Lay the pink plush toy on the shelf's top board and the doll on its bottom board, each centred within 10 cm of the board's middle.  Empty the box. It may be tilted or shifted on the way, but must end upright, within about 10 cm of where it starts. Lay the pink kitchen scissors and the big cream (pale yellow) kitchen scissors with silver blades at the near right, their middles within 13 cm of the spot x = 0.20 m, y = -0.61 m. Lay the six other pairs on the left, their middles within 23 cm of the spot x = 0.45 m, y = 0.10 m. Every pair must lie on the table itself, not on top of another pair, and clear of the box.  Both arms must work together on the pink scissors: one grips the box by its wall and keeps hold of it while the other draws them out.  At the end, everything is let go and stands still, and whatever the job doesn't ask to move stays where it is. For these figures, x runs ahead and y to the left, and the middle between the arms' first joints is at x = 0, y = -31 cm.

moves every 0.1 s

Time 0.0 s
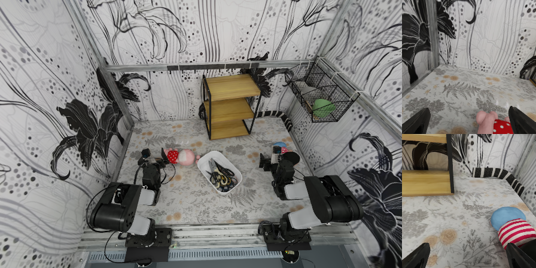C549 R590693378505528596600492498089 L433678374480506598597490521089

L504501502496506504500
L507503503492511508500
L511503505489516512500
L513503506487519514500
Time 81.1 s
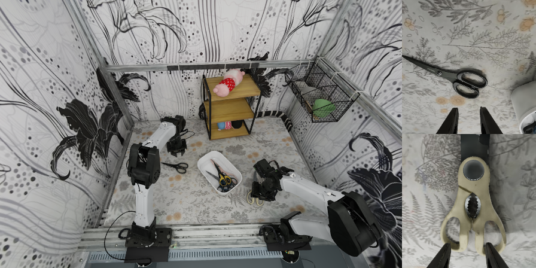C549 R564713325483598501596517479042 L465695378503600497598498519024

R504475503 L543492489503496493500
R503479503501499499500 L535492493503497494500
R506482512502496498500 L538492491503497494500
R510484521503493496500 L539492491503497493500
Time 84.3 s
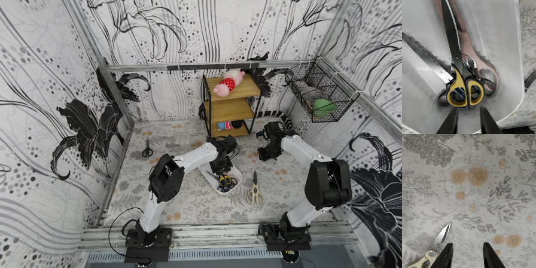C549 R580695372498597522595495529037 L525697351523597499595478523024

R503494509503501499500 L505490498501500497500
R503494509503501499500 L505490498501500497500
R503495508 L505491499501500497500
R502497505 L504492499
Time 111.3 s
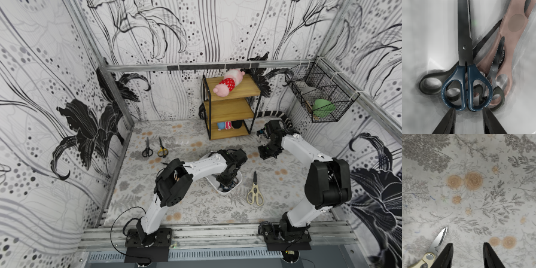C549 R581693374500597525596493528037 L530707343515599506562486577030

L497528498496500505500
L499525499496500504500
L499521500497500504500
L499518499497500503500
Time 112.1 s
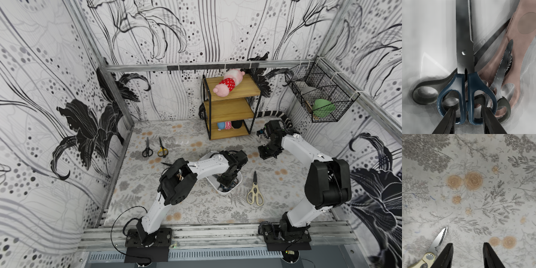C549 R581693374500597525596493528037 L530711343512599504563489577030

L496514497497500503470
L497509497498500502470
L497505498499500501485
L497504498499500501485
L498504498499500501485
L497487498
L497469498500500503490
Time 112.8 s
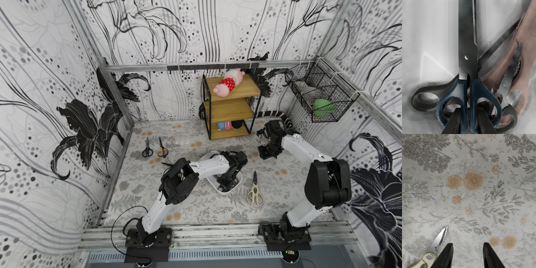C549 R581693374500597525596493528037 L530713343510599503563491577016

L497446499503500506490
L500426501507500508490
L497442500507500508490
L489468497504499508490
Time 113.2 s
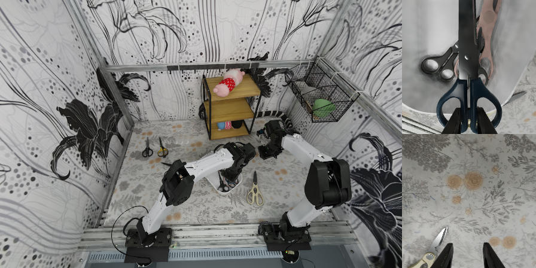C549 R581693374500597525596493528037 L534694344509599508564488576016

L482493495500498509490
L485497499500498506490
L491496502501499503490
L494495503
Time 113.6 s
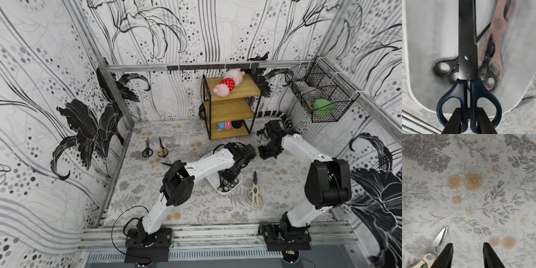C549 R581693374500597525596493528037 L531694342503600507564493576017

L496495502
L498495502
L499496502
L500496501
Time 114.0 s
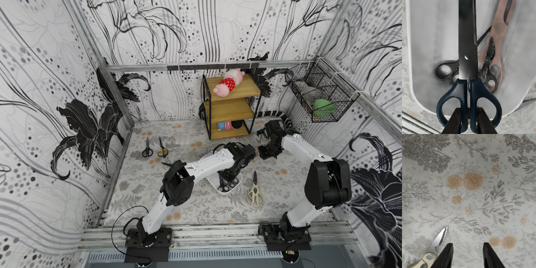C549 R581693374500597525596493528037 L530694342501600508564493576017

L500496501
L500496501
L500496500
L500496500
L500496501
L501495501
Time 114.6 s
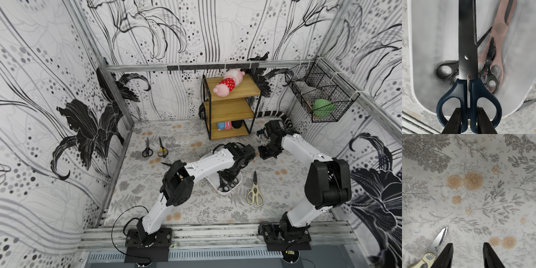C549 R581693374500597525596493528037 L529694342501600508564493576017

L501496501
L501497501
hold
hold
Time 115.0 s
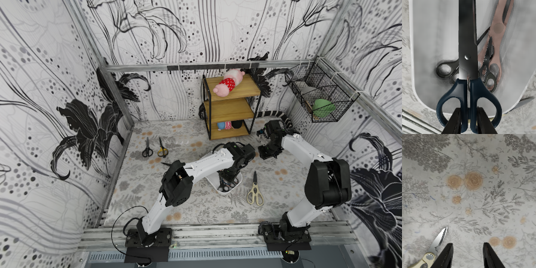C549 R581693374500597525596493528037 L529693342502600509564492576017

hold
L489501510500500501490
L477501519
L467500527499500501490
L473499523
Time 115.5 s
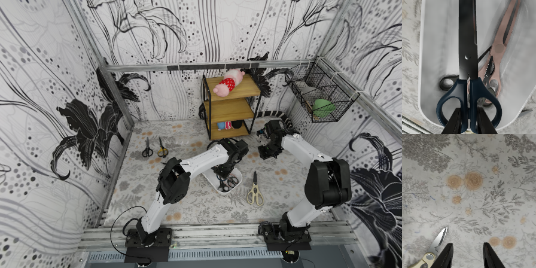C549 R581693374500597525596493528037 L522694349500600508562494578017

L476498521499503500490
L476500519499504500490
L472501522498505501490
L476501518498504500490
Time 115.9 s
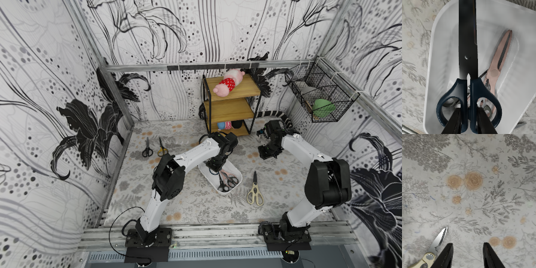C549 R581693374500597525596493528037 L513693357499600507562495579017

L475500519498504500490
L475500518498505500490
L471500521498505500490
L476500517498504500490
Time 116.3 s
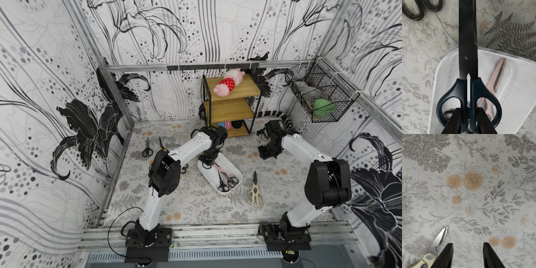C549 R581693374500597525596493528037 L503693365498600507562496579017

L476500517497504500490
L475500517497505501490
L472500521497505501490
L476502518497504501490
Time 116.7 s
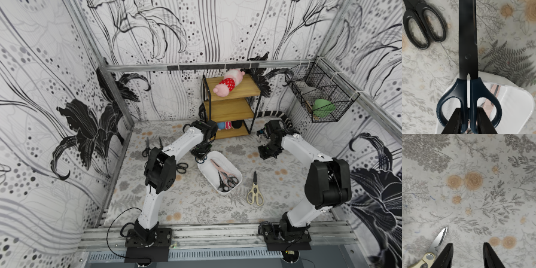C549 R581693374500597525596493528037 L494691373498600507562495578017

L476507519496504501490
L475514519495505502490
L471517523494504502490
L477517517494504502490
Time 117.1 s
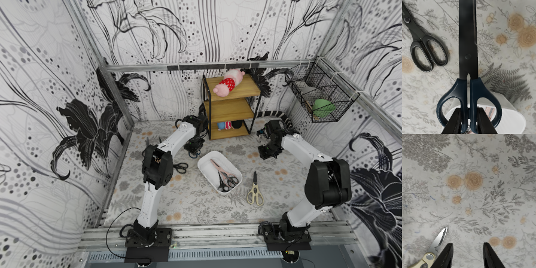C549 R581693374500597525596493528037 L485691380497600507562496578017

L478520517494504502490
L479524516495505502490
L475528521495504502490
L480525517496503501490
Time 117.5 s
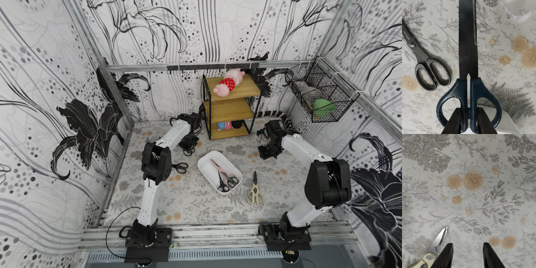C549 R581693374500597525596493528037 L477696386496600504563500578017

L480528520497503501490
L481530521498504501490
L479535525498504501490
L482532522498503501490
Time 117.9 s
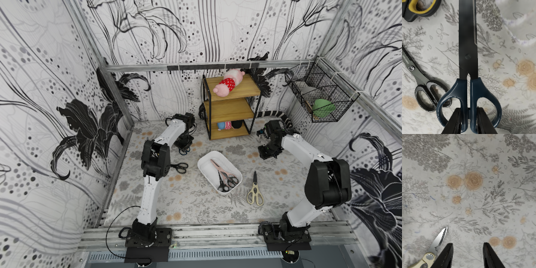C549 R581693374500597525596493528037 L470702391495600501563502577017

L486538518498503501490
L491542515499504501490
L496536512500504501490
L497537507499503501490
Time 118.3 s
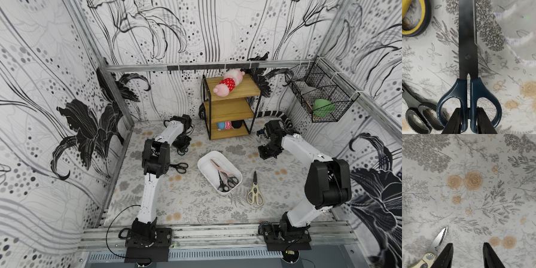C549 R581693374500597525596493528037 L467709395495600502564502577017

L498537504
L499531503
L499526502
L499521502
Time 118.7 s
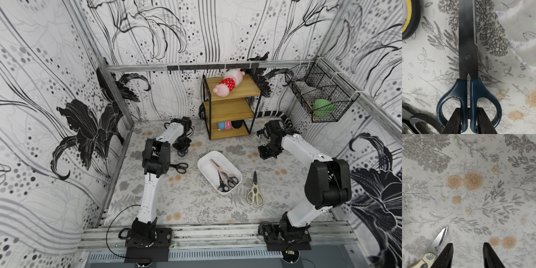C549 R581693374500597525596493528037 L467713396495600503565501576017

L499518501
L499518500497501501514
L499518499497501501511
L499516499497501501509
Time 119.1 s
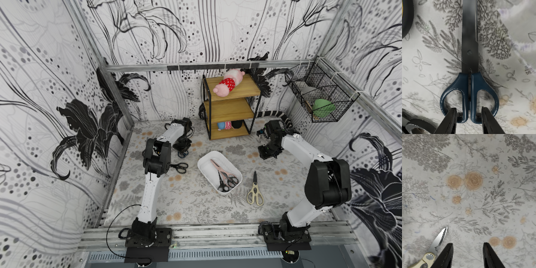C549 R581693374500597525596493528037 L466716396495600501565503576027

L499509500
L500503500
hold
L501486501
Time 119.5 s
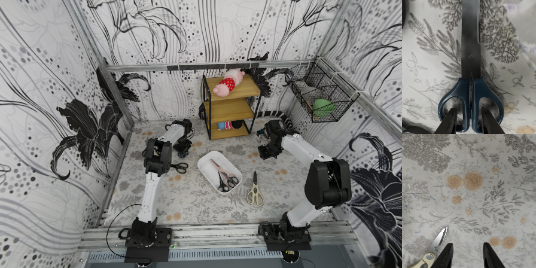C549 R581693374500597525596493528037 L466718396494600500566504575027

L501474501
L506463498501500499500
L511459492500500498500
L522463482499501496500
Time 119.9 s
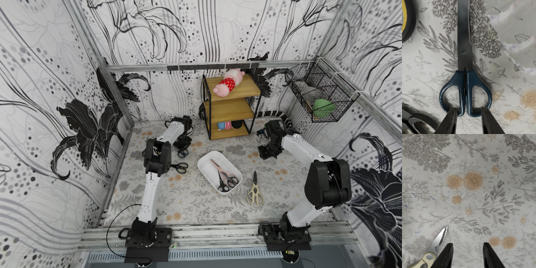C549 R581693374500597525596493528037 L467712397494600501566503575027

L534462478500502494500
L545460476502502491500
L541466478502502492500
L539470477501501491500
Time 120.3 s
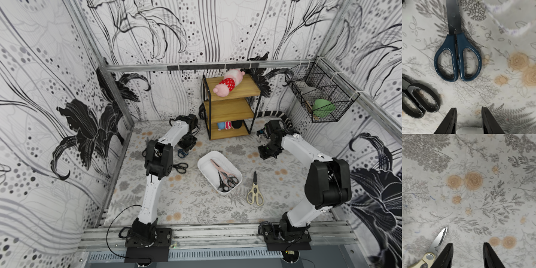C549 R581693374500597525596493528037 L477704392499600503569499573027

L539473477500500490500
L543473474500500489500
L537473478501500491500
L541473477502501490500
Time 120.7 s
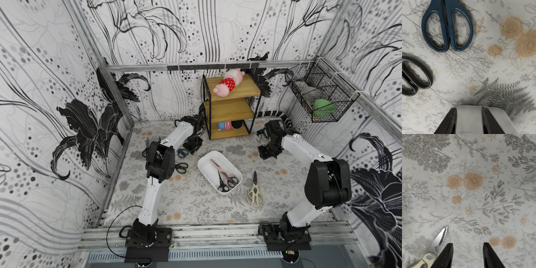C549 R581693374500597525596493528037 L486701387504600503570495571027

L542474478502500489500
L546475476502500489500
L539477481502500490500
L540478480503500489500
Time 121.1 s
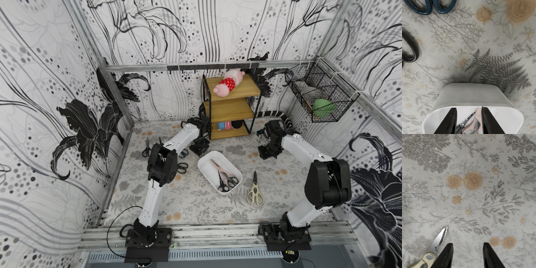C549 R581693374500597525596493528037 L497698381510599503571491570027

L541480478503500489500
L546480475503500488500
L540480481503500489500
L542483480503500489500
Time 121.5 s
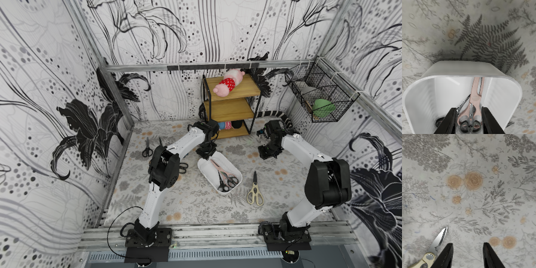C549 R581693374500597525596493528037 L507696374516599504572486568027

L542485479503500489500
L545487476502500489500
L540485479502500489500
L541485479503500489500
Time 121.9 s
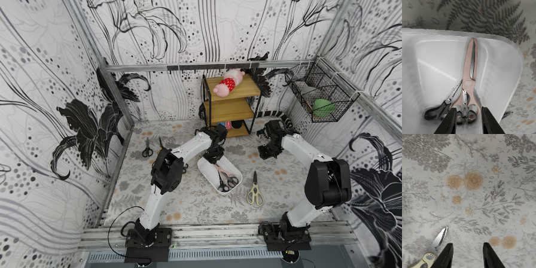C549 R581693374500597525596493528037 L517698368521598505572481567027

L541486478503500489500
L544486476503500488500
L541485479502500489500
L535484478501500489500
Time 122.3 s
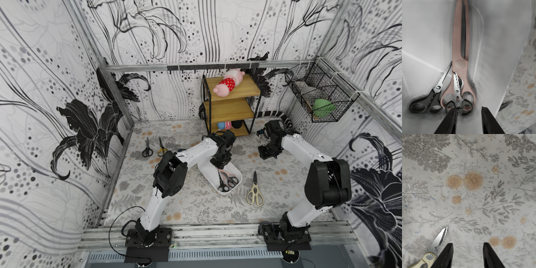C549 R581693374500597525596493528037 L526699362525597506572478566027

L528483480501500490500
L524484479501500491500
L523483480501500491500
L521482482501500491500
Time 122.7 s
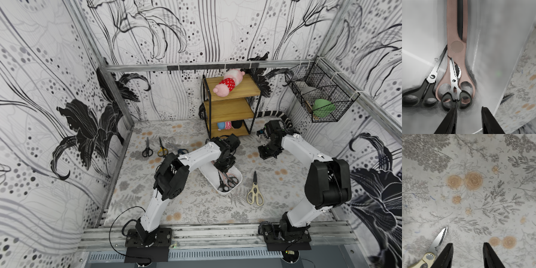C549 R581693374500597525596493528037 L532700357528596506571475565027

L519482485501500492500
L516482486500500492500
L515482486500501493500
L515483485500501493500
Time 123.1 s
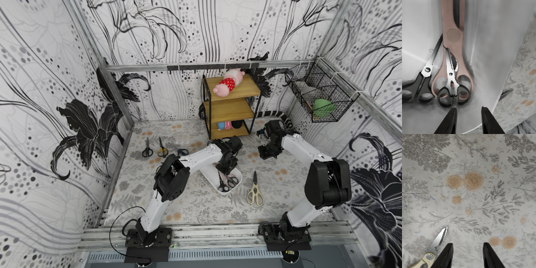C549 R581693374500597525596493528037 L534700355530595506571473565027

L515483485500501493500
L514483486500501493500
L511482488500501494500
L509482490500500494500
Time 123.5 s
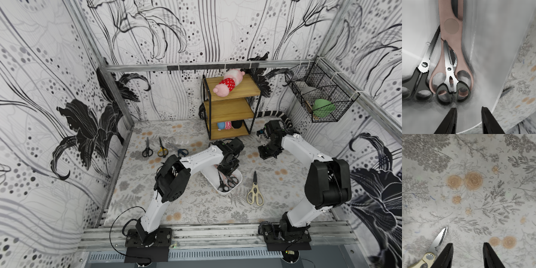C549 R581693374500597525596493528037 L536700354531595506571473565027

L508481491500500494500
L508482491500501494500
L508482491500501494500
L508484492500501495500
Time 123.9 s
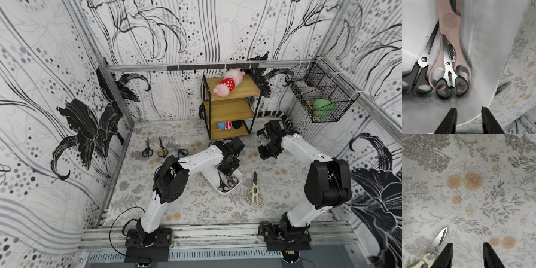C549 R581693374500597525596493528037 L536698353533594507570471565027

L506490495500501496500
L502498498
L500502500
L499503500
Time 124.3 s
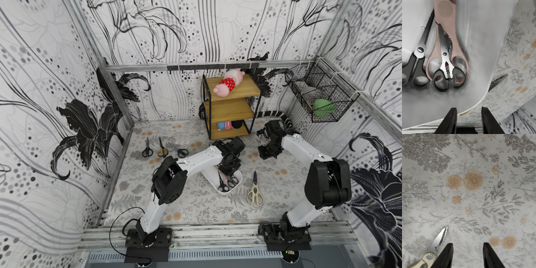C549 R581693374500597525596493528037 L538695351536593506570469564027

L499502501
L499502501
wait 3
L501513493497501503500
L504526485495502506500
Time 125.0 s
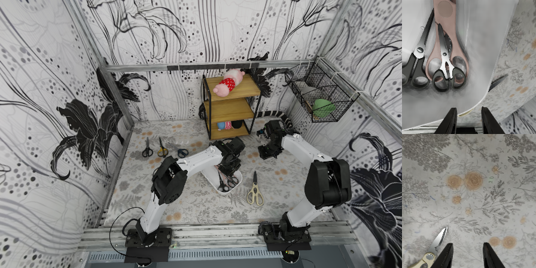C549 R581693374500597525596493528037 L538695351536593506570469564027

L505535480494503508500
L502547479492502510500
L497555482491501512500
L494548489492500510500
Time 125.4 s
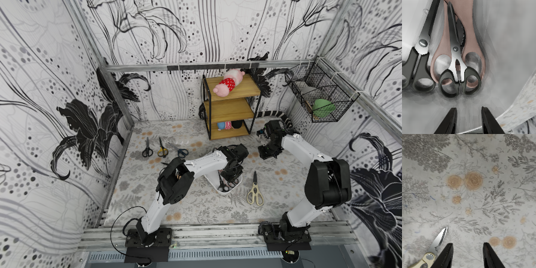C549 R581693374500597525596493528037 L539705345530595500574477564027

L495538494493500508500
L497529495495500506500
L500525496496500505500
L500519497497500504500
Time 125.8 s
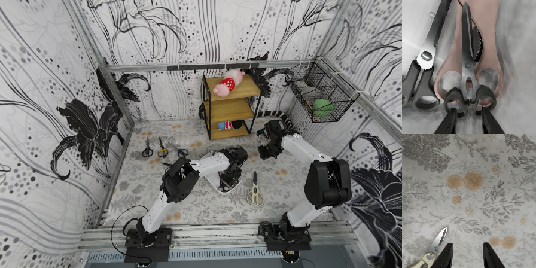C549 R581693374500597525596493528037 L538712345525597497574483565027

L501514498498500503500
L502510498
L502509498
L502509498
L502509498
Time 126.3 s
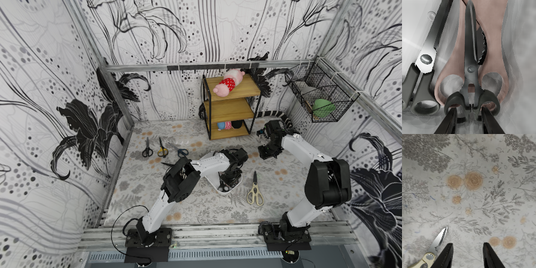C549 R581693374500597525596493528037 L538713344524597496575484565027

L502508499499501502473
L501505499499500501473
L499504499499500501484
L498504498499500501484
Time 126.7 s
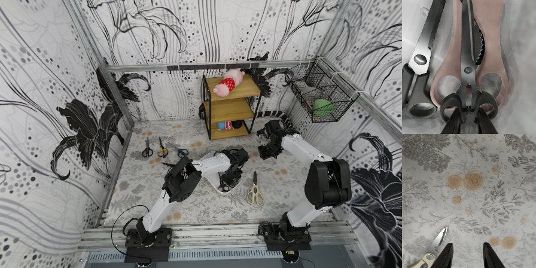C549 R581693374500597525596493528037 L539714344524597496575484565017

L498504498499500501484
L498487498
L498469499500500502490
L498446499502500504490
L498428499504500504490
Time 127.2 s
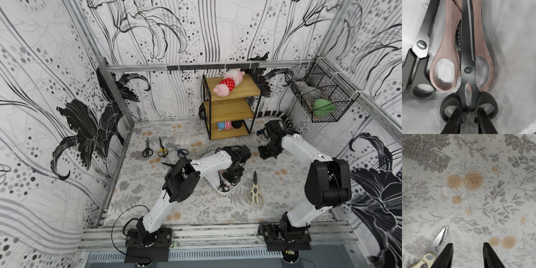C549 R581693374500597525596493528037 L541705345524597496575484564017

L493445497503500505490
L488468495501500505490
L484488494500499506490
L486492497500499505490
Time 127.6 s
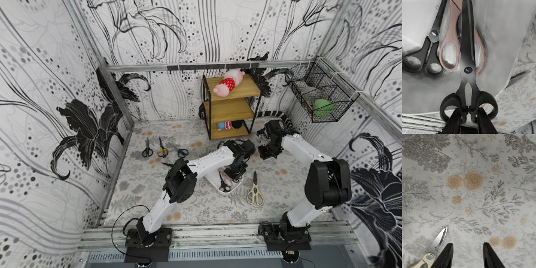C549 R581693374500597525596493528037 L541697344522598497576485564017

L490491500502499503490
L493490501
L495490502
L497490502
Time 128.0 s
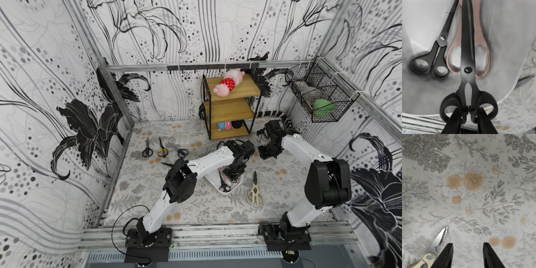C549 R581693374500597525596493528037 L539697344518598497576488564017

L499490501
L500490501
L500493501
hold
